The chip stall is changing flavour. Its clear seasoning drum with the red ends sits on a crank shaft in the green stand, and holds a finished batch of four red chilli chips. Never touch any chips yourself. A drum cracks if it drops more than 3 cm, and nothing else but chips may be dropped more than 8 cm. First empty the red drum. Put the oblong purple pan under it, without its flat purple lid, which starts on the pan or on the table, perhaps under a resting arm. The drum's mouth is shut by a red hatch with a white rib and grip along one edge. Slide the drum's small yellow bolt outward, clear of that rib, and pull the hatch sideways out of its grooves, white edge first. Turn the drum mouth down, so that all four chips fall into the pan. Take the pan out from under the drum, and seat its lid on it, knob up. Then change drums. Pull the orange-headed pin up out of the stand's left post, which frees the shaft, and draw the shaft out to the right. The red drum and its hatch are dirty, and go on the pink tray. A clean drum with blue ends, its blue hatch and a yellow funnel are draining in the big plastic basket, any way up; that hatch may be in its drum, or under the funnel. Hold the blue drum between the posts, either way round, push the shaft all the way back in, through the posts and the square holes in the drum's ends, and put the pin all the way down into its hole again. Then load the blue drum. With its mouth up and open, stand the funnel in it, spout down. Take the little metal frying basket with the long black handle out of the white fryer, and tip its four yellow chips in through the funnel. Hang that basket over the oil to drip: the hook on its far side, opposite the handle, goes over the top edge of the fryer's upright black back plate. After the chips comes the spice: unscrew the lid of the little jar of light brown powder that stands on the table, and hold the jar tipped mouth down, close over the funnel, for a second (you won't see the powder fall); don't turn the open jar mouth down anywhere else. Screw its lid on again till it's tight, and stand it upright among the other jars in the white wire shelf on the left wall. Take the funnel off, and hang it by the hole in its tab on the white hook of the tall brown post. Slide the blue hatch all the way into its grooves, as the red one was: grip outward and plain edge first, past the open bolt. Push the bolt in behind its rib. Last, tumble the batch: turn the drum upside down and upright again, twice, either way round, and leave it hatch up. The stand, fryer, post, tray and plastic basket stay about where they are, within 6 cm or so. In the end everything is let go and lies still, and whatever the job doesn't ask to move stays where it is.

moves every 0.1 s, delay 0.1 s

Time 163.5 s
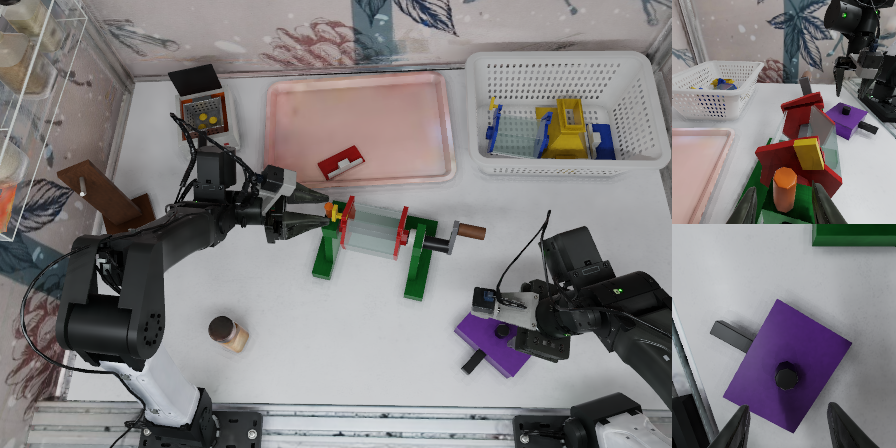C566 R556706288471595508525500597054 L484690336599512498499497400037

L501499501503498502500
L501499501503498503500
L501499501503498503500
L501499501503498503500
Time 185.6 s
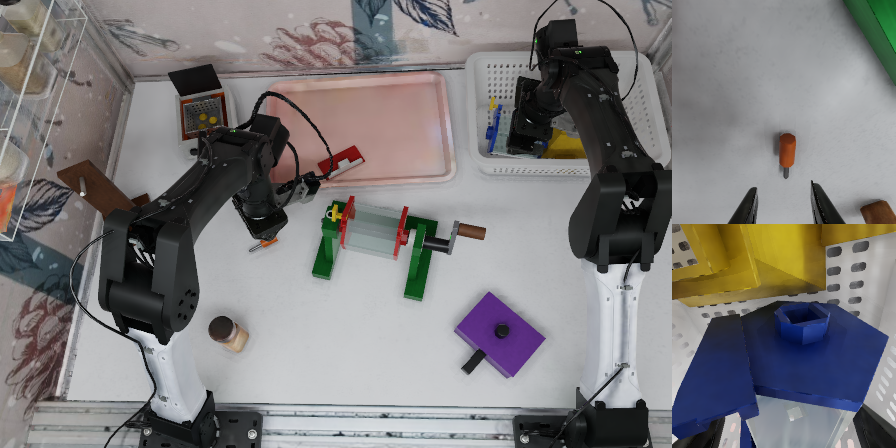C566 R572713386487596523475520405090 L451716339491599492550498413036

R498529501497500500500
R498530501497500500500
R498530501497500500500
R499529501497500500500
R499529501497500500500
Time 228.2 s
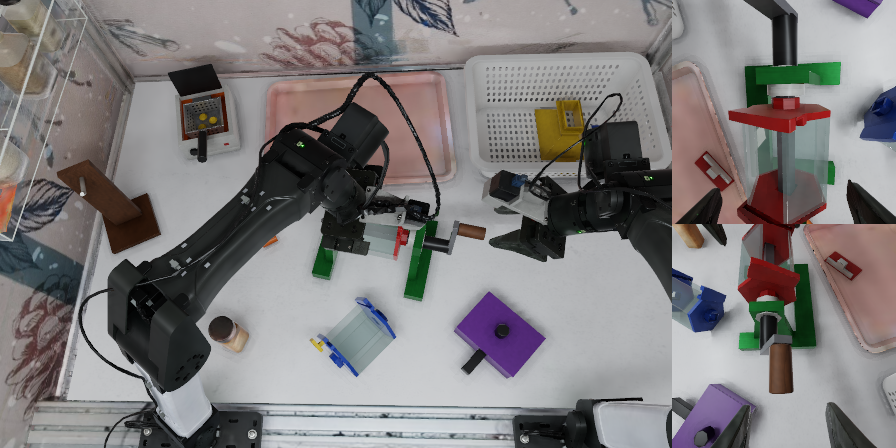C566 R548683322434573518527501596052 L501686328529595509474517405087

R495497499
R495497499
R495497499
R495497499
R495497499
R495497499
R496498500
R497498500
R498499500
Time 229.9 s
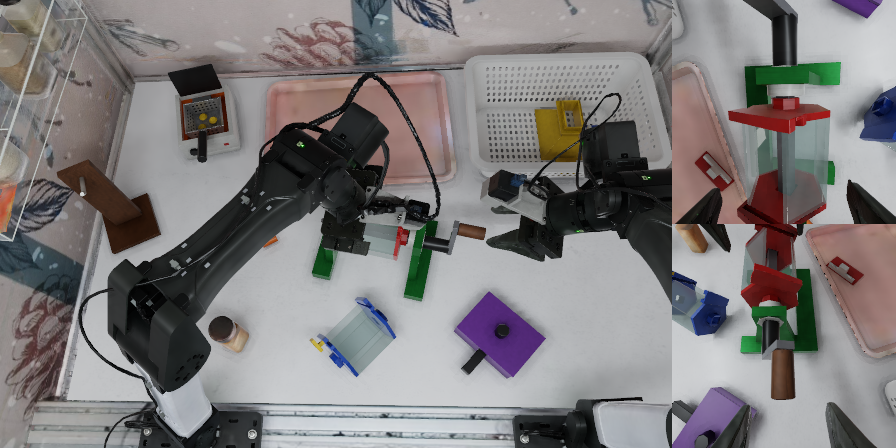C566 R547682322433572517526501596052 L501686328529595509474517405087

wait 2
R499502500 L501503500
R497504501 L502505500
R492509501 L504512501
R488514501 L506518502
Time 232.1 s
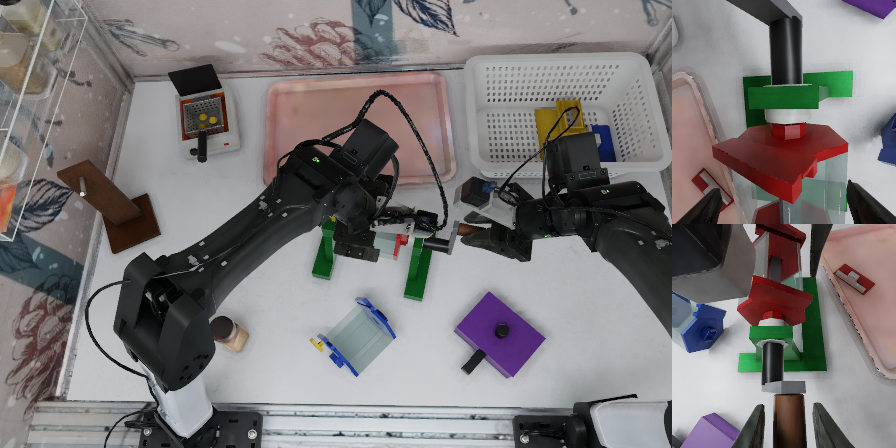C566 R538688324430569517525502597027 L505694329532594511473520406087

R504505501500501497480 L499515502497498503500
R504505501500501497480 L499515502497498503500
R504505501500501497480 L499515502497498503500
R504505501500501497490 L499515502497498503500
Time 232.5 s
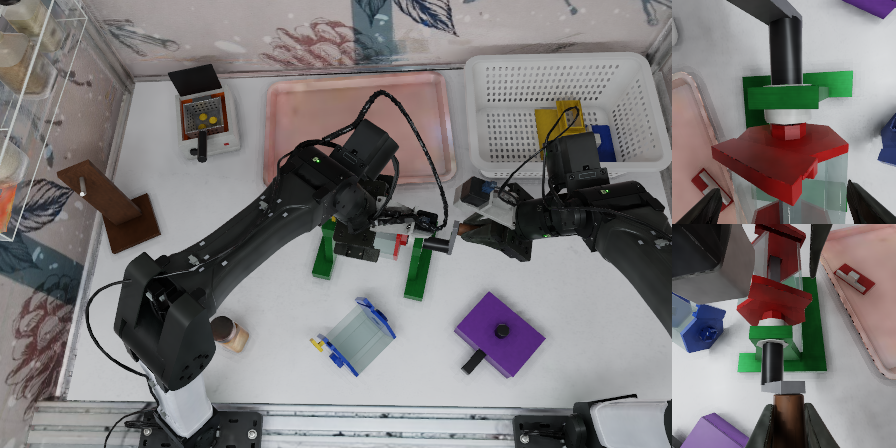C566 R538688324430569517525502597021 L505695329531594511473520406087

R504505501500501497490 L499512502498498502500
R504505501500501497490 L499506502
R504505501500501497490
R504505501500501497490
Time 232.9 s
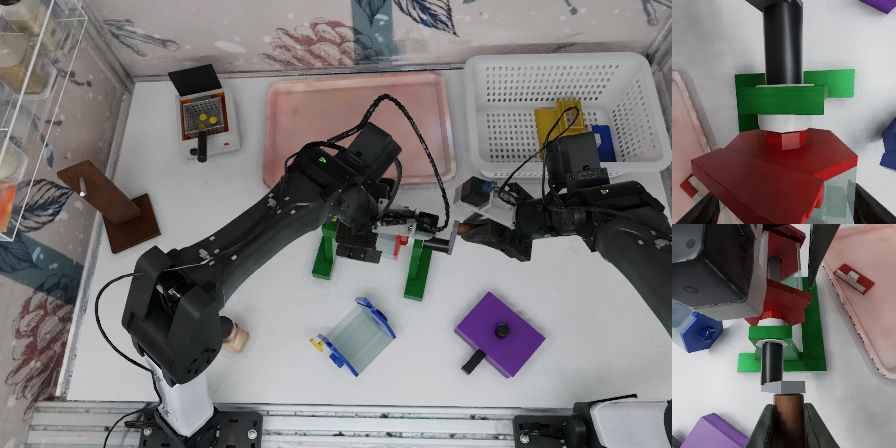C566 R538689324430569517526502597021 L506698329530595509474517405087

R504504501500501497490
R503504500
R503504500
R503504500
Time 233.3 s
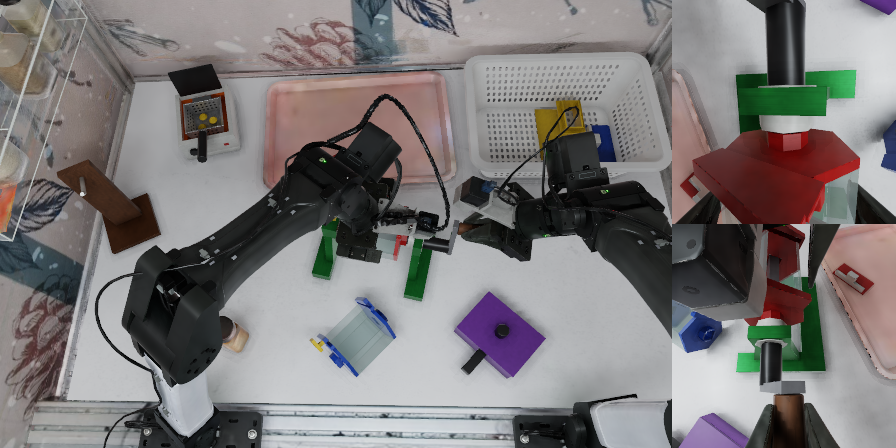C566 R538689324430570517526502597021 L506698329530595509474517405087

R503504499
R503504499
R503504499
R503504499
R503504499
R503503499
R502503498
R502503498
R502503499
R502503499
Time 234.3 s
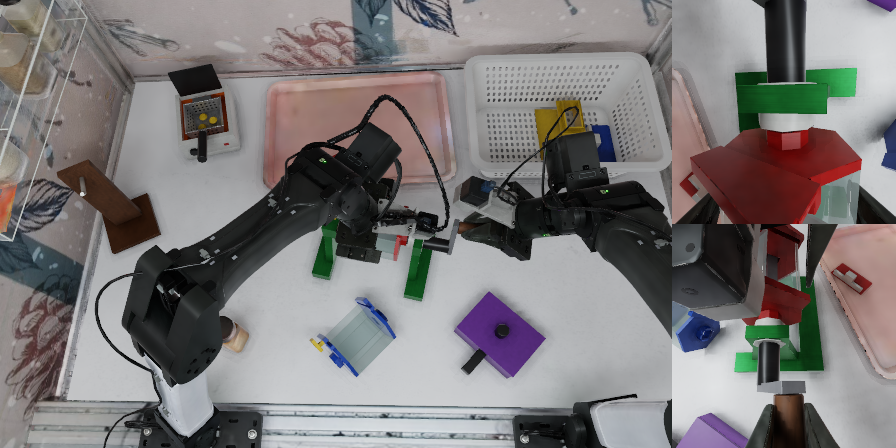C566 R538689324431570518526501597021 L505699329529595509474517405087

R502503499
R502503499
R502503498
R501503498
R501503498
R501503498
R502503498 L500499500500500500460
R502503498 L500499500500500500460
R502503498 L500499500500500500460
R502503498 L500499500500500500460
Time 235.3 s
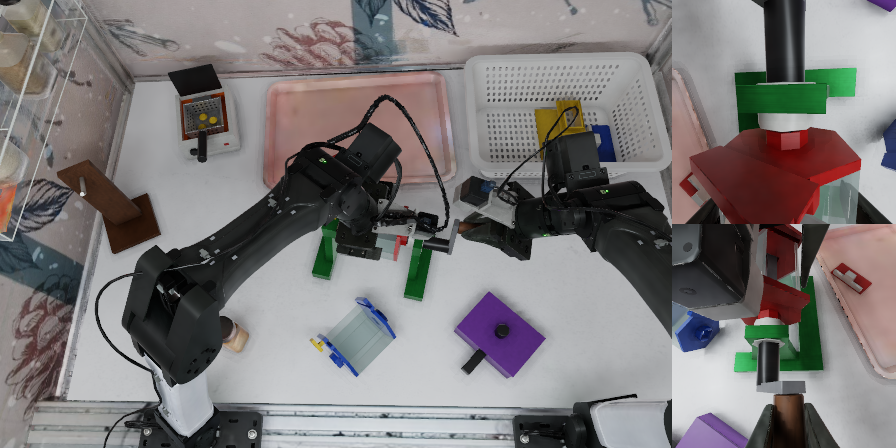C566 R538689324431570518526501597021 L505699329529595509474517405077

R501503498 L500499500500500500460
R501503498 L500497500
R501502498 L500496500
R502503499 L500495500
R502503499 L500494500
R502502499 L501494500
R501502498 L501493501
R501502498 L501493502
R501502498 L501493502
R501503498 L501493501
R501502498 L502493501
R501502498 L501493502
R502502499 L501493502
R502502499 L501493502
R502502499 L502493501
R501502498 L501493501
R501502498 L502494502
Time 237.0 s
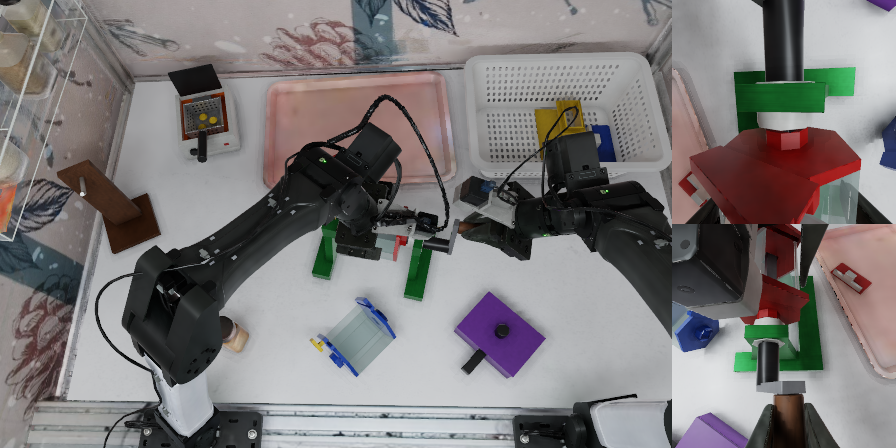C566 R538689324431570518526500597021 L505698329529595509474516405077

R501502498 L502494502
R503501496499500500507 L501495502501500499507
R506499493498499501500 L500497501
R513498490 L500498501500500500500
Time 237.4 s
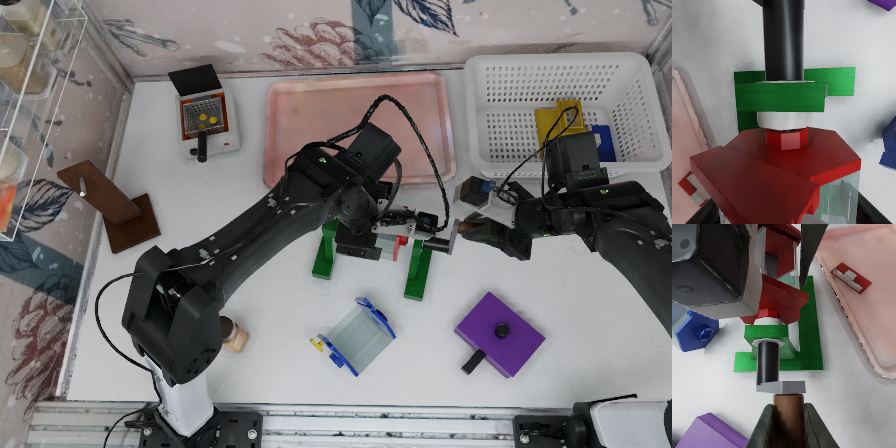C566 R538689324431570518526500597021 L505698329529595509474516405077

R521496487497499502500 L500500500
R528495485
R530493484
R530492485
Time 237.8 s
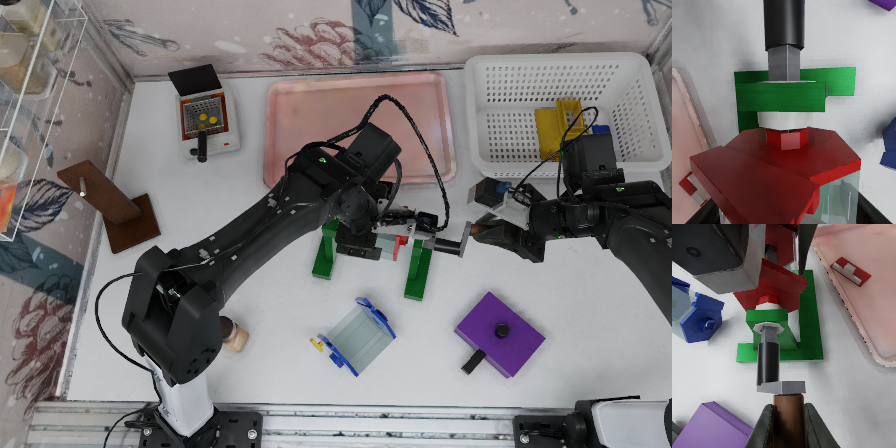C566 R543689323430570517526502596021 L505698329529595509474517405077

R529492487501499501500
R527491488
R526490490502498502500
R526489491502498503500
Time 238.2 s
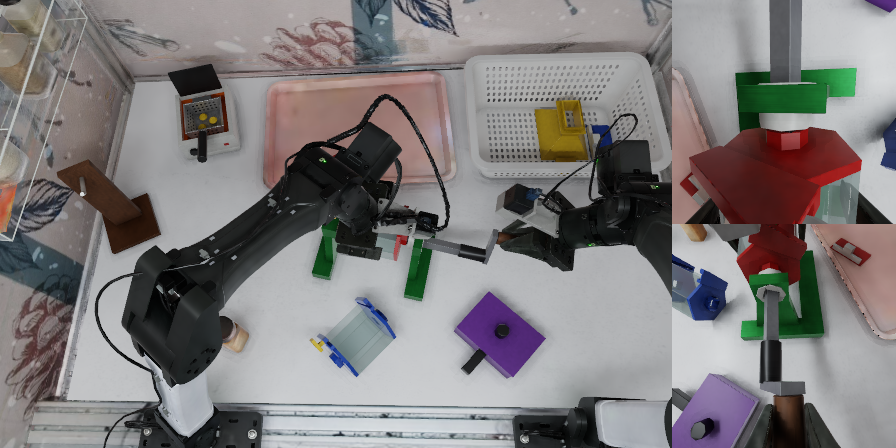C566 R553690320431571516528505596021 L505698329529595509474517405077

R524488492503498503500
R526488493503498503500 L498500499
R528487493503499502500 L498500499
R530488493503498501500 L498500499
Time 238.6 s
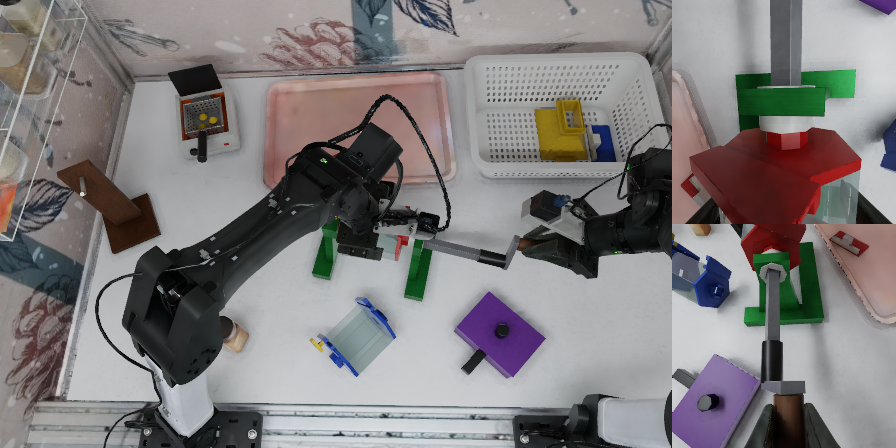C566 R562690317430570516528506596021 L506698329529595509474517405077

R529489493503498500500
R520488496504498500500
R515489496504497500500
R515489498504497500500
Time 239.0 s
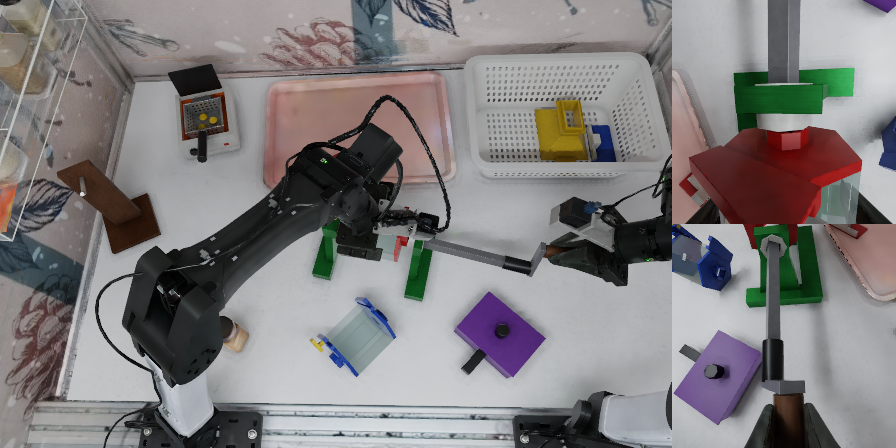C566 R571691314432572515528507596021 L505698329528596508474516405077

R514489499503498501500
R513489500503498501500 L501499502
R509488500504498501500 L501499502
R507488501504499502500 L501499502
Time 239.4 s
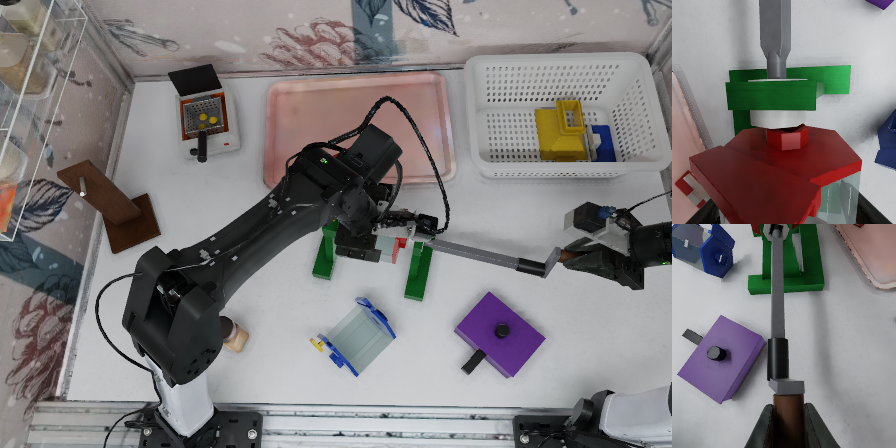C566 R576691312433573513527507596021 L505699328527596508474515405077

R506488501504499502500
R505488503504500502500
R501488507505500503500
R499488511507500503500
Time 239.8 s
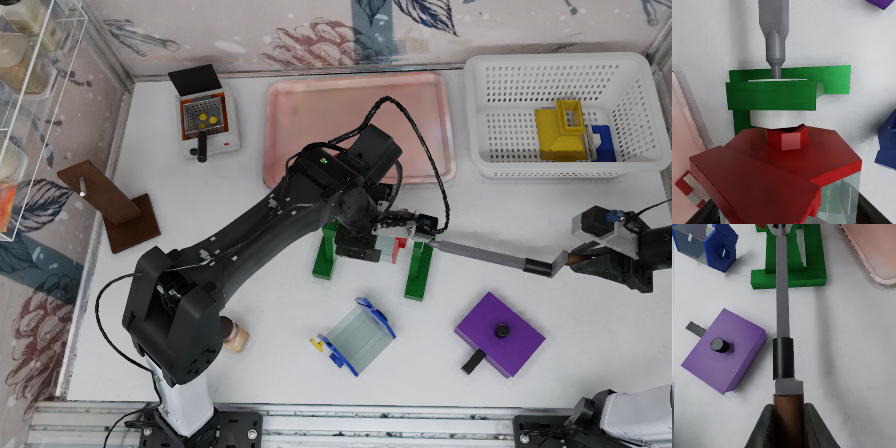C566 R578691311433573513526507596021 L505699328527596508474515405077

R497489513508501503500
R497488513508501503500
R497488513507501503500
R497488511507501503500
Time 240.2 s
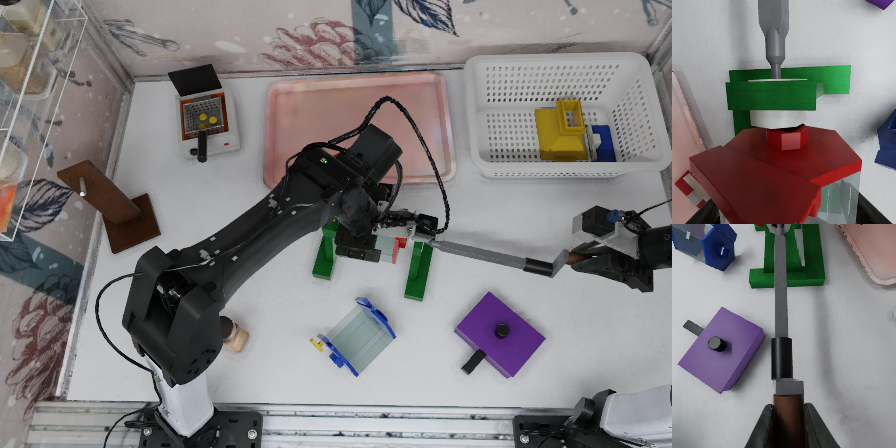C566 R579691311433573513526505597021 L505699328527596508474515405077

R497488511506501504500
R497488511506501504500
R497488510506501504500
R497488510506501504500
R497487510506501503500
R497487510506501504500
R497487510506501504500
R497487510506501503500
R497487510506501503500
R497487510506501504500
R497487510506501504500
R497487510506501504490 L501498500500500500490
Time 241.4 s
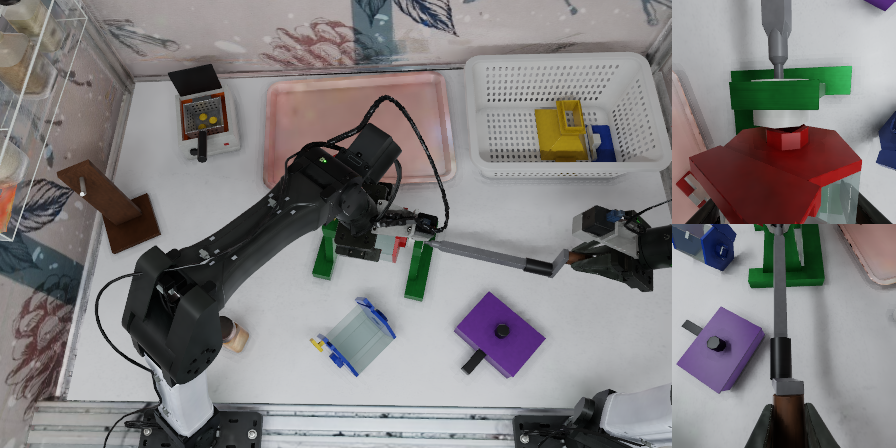C566 R579692311433573514525505597021 L505698328528596508474515405077

R497487510506501503490 L501496500
R497487510506501503490 L500491500
R497488510506501504490 L500485500
R497488509506501504490 L500479499
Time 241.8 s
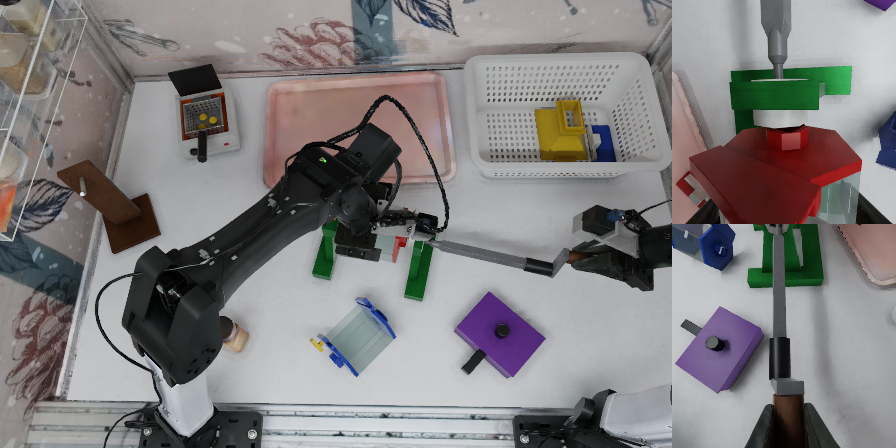C566 R579691312434573514525505597021 L505698328528596508474515405077

R497488509506501504490 L500475500
R496488509505501504490 L500470499
R496488509505501504490 L499466498
R496488509505501504490 L498461501499499500490
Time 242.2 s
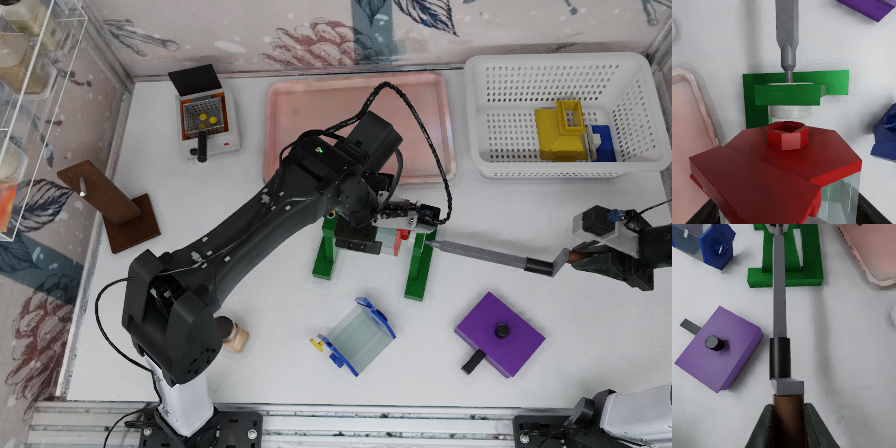C566 R579691312434573514525504597021 L505690329529595509474517405077

R497488509505502504490 L497459503499497501490
R497488509505502504490 L494466514499493500490
R497488509505502504490 L493477522498489500490
R496488508505501504490 L491489524497487501490
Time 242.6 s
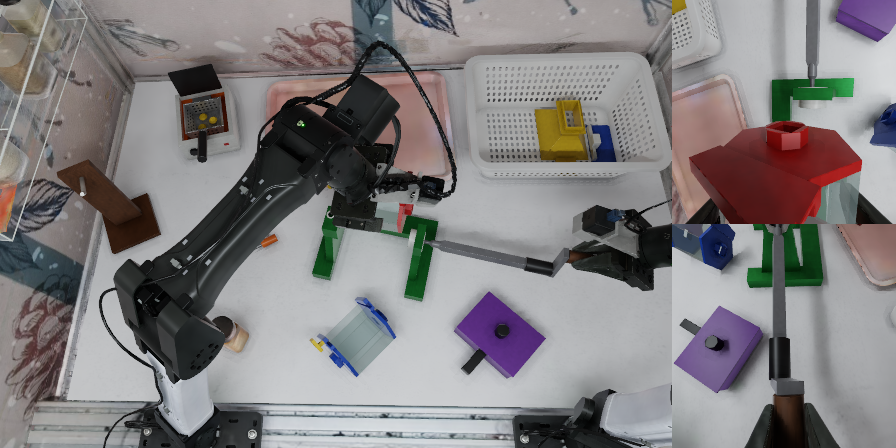C566 R579691312434573514525504597021 L506674334533593515478523405077

R496488508505501504490 L490497529497485501490
R496489508505501504490 L489499533499483500490
R496490507504502504490 L490500532500484499490
R496490507504502504490 L489508535502484500490
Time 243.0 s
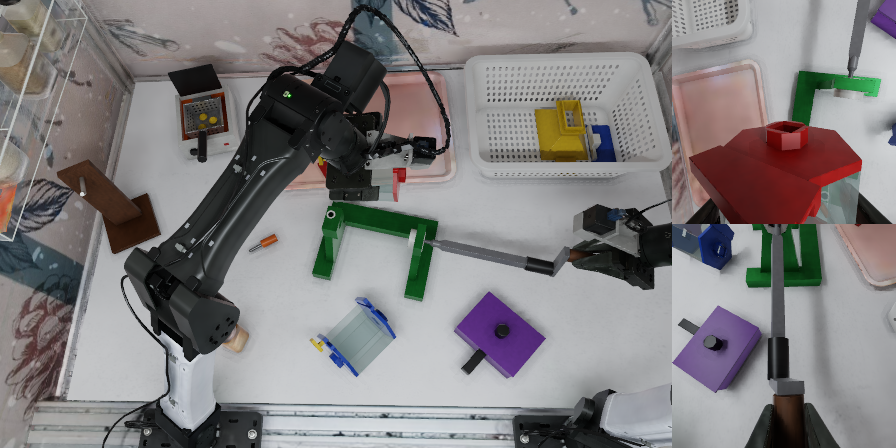C566 R579691312434574515525503597021 L503670344533592520492524403077

R496490507504502504490 L489516537503485501490
R496489506504501504490 L491519537503486502490
R495489506504501504490 L492525540505487502490
R496490506504501504490 L491528541506488503490
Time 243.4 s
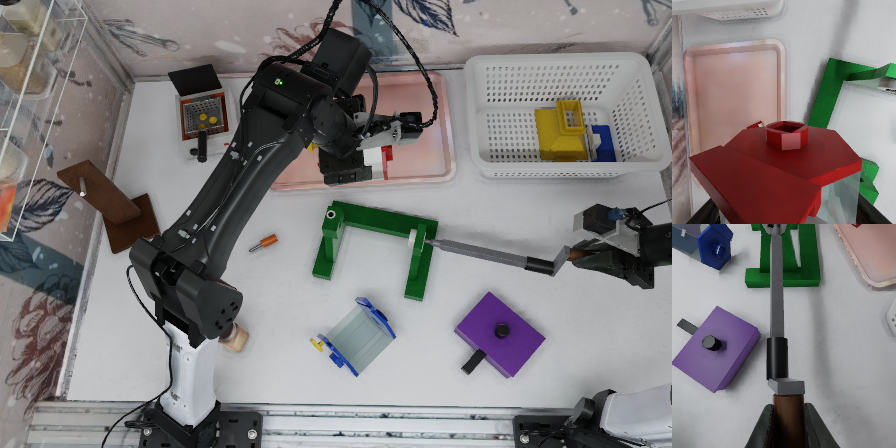C566 R579691312434573515525503597021 L499673353529592526504525403077

R496491505503501504490 L490530542507488503490
R496491505503501504490 L493525533505490503490
R496491505503501504490 L491529533505490503490
R496491505503501504490 L489531534505489503490
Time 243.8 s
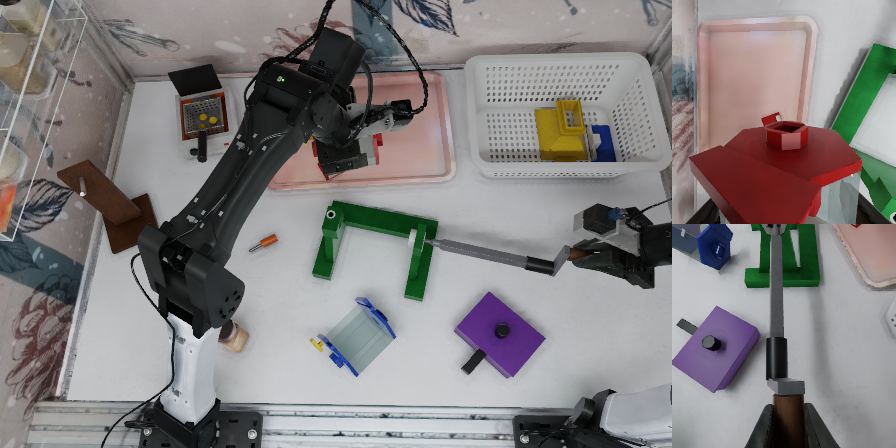C566 R579691313434574515525503597021 L495679363524592533513530406077

R496491505503501504490 L486534538506488504490
R496491505503501504490 L489527532505490503490
R495492504503501504490 L488528533505490503490
R495493503502501504490 L487527534506490503490
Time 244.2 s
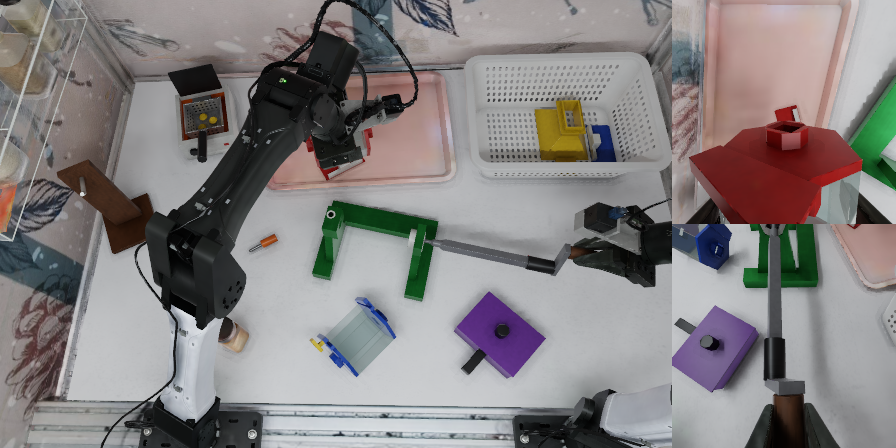C566 R579690313434574516525502597021 L491687371518591538520534408077

R495493502502501504490 L484529539507489503490
R495493502502501504490 L487526532505491502490
R495493502502502504490 L485526533505491503490
R495493502502502504490 L485524535506491502490
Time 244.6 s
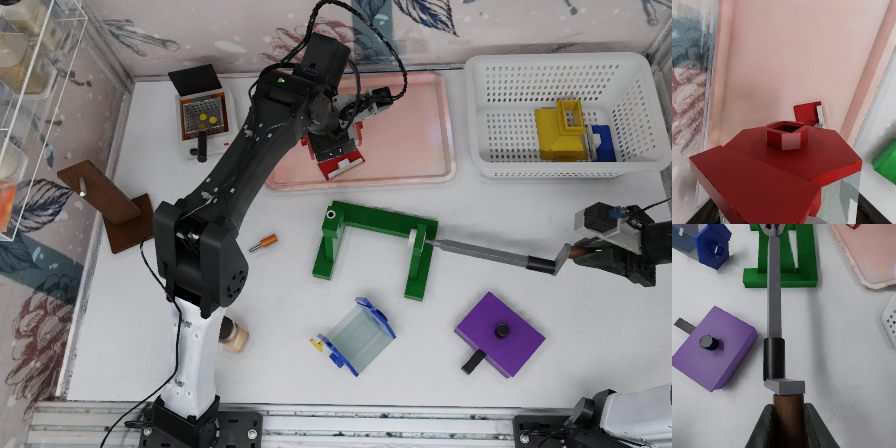C566 R580690313434574516525501597021 L486693379513590542526538411077

R495493502502501504490 L483523541508490502490
R495494502502501504490 L488515535508491501490
R495494502502501504490 L486512537509491501490
R495494502502501504490 L485510539509491501490
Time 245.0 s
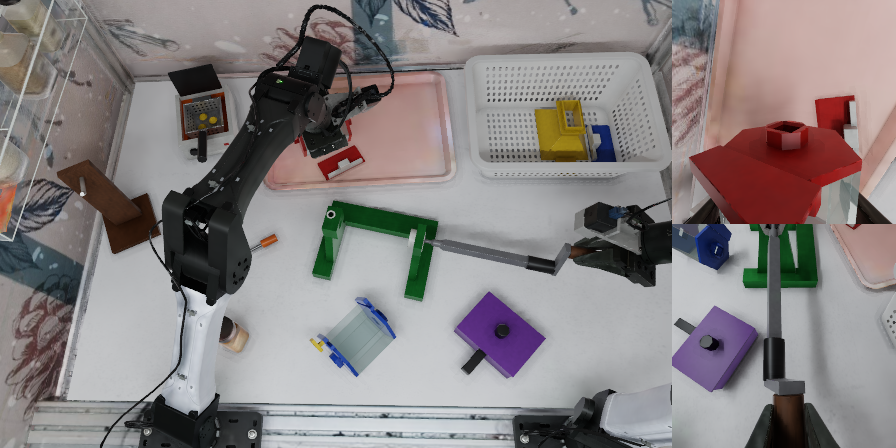C566 R579690313434574516525501597021 L481702387508589544531540414077

R495494502502501504490 L484512543510491501490
R495493502502501504490 L481518540509491502490
R495494502502501504490 L482521532507492502490
R495494502502501504490 L486519526506493502490
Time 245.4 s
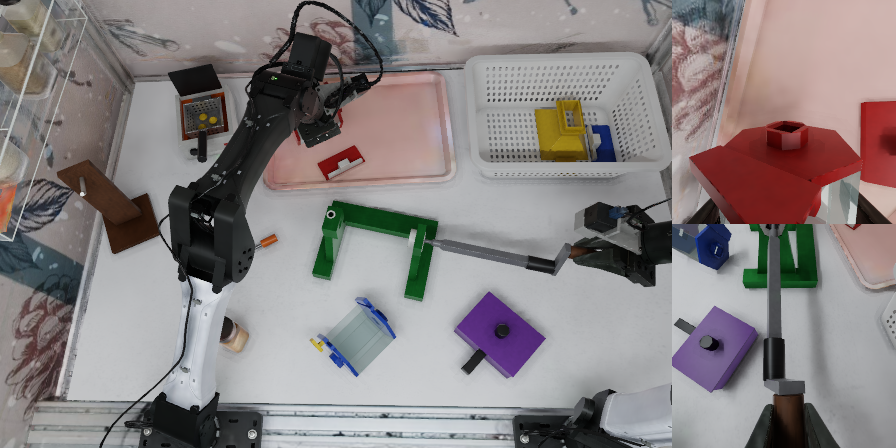C566 R579690313434573516525501597021 L475706397504587549536545418077

R496494502502501504490 L493510521506495501490
R496494502502501504490 L498507518507496501490
R496494502501501504490 L500506516507496500490
R495494502501501504490 L500508515506496500490
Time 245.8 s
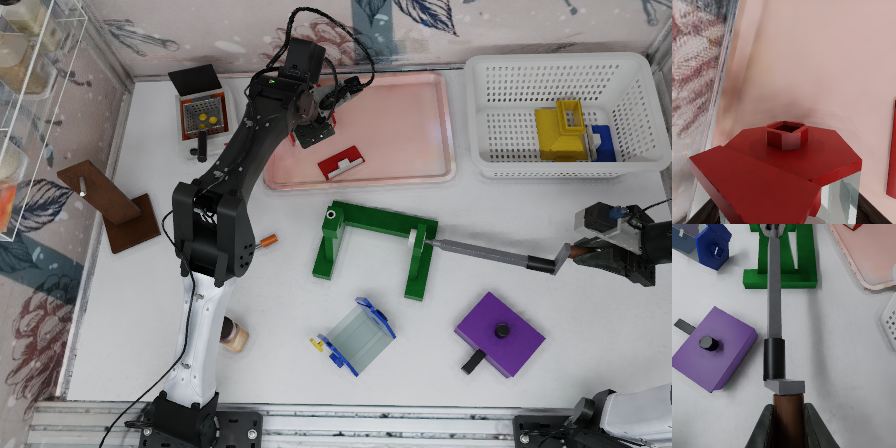C566 R579690313434573516525501597021 L472711400502586550538546420077

R495494502501501504490 L499512511505497501490
R496494502501502504490 L499517508503497501490
R496495502501502503490 L498520507502497501490
R496495502501501503490 L499516507502497501490
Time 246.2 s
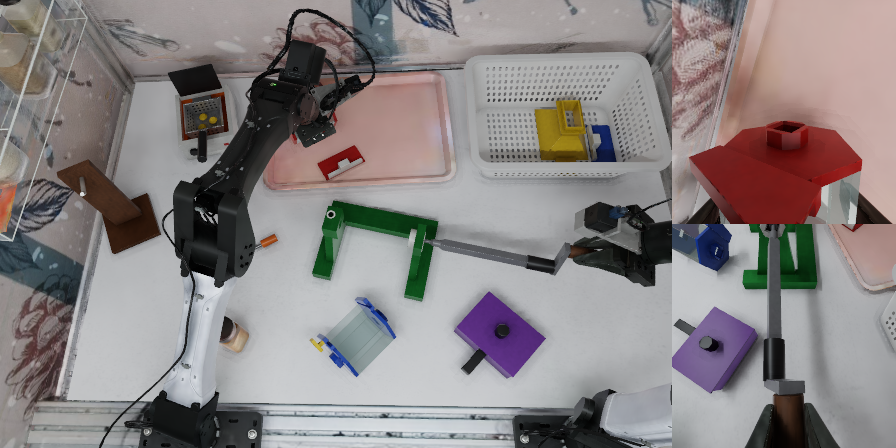C566 R579690313434573516525501597021 L473712401502585552539548421077

R496495502501501503490 L499514509503497501490
R496495501501502503490 L499516507503497501490
R496495502501502503490 L498516506502497501490
R496495501501501503490 L498515505501497501490
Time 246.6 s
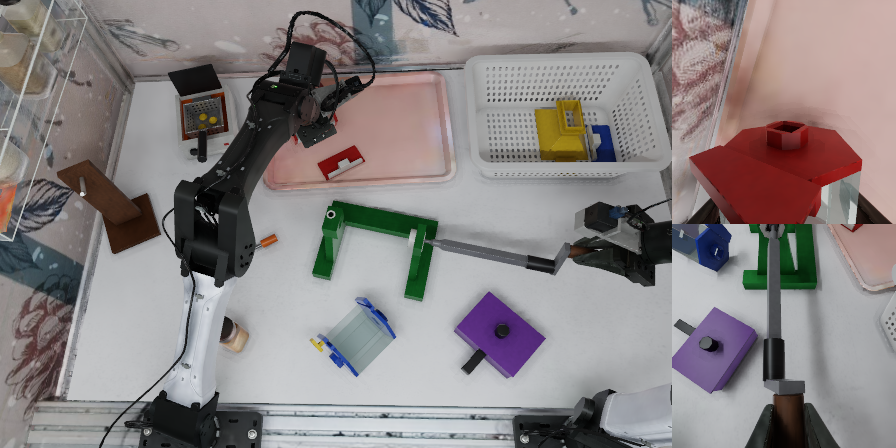C566 R579690313434573516525501597021 L473714402502585553539548421077

R496495501501502503490 L498508507502497501490
R496495501501502503490 L499507507503497501490
R496495501501502503490 L499507507503497501490
R496495501501501503490 L499507507503497501490
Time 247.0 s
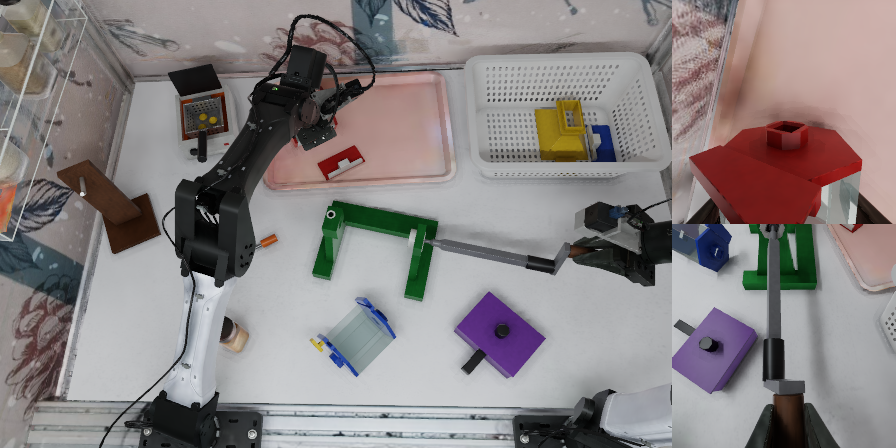C566 R579690313434573516525501597021 L473715402502585553539548421077

R496495501501501503490 L498508507502497501490
R497495501501501503490 L498508506502497501490
R497495501501501503490 L499508505501497501490
R497495501501501503490 L499506505
